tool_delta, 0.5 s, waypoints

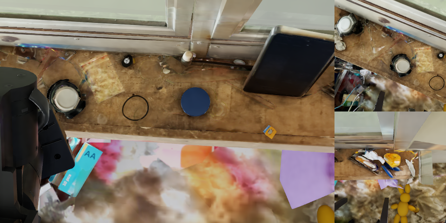R 382 407 8, 3 88 46, 100 1 -7, 93. L -151 540 52, -17 88 45, 94 1 33, 41. Camera 726, 1 99 11, 100 -1 0

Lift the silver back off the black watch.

L470520610522515457499
